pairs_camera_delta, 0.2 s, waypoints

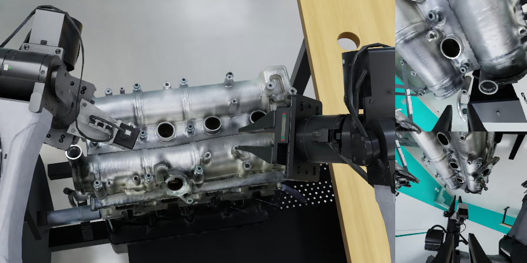R 68 11 688, -75 1 66, -7 99 -10, 19. L -195 -14 814, -2 19 98, -36 92 -19, 20. Camera 987, 1 -44 -90

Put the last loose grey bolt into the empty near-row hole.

R: position x=+0 y=+0 z=+0 grip=+1 | L: position x=-19 y=-5 z=-19 rotation rx=+3.9 ry=-2.0 rz=-13.8 grip=-1
